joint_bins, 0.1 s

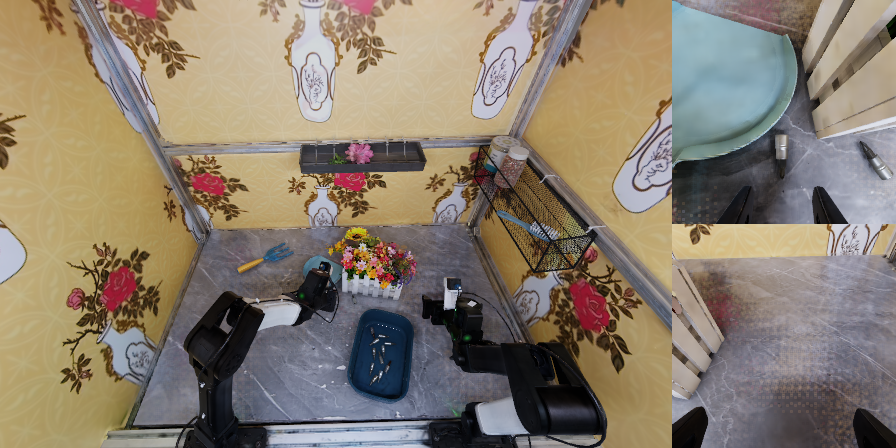R joints -1 84 14 43 -2 2, 350 -307 83, 90 1 -43, 0 -100 -3, 93. L joints -34 112 59 6 -4 -15, 401 47 38, 60 -32 -74, -34 -93 13, 38. Camera -104 13 892, 70 0 -71, -2 -100 -2

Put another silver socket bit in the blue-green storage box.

128 128 128 128 128 128 255 128 131 130 129 128 128 104
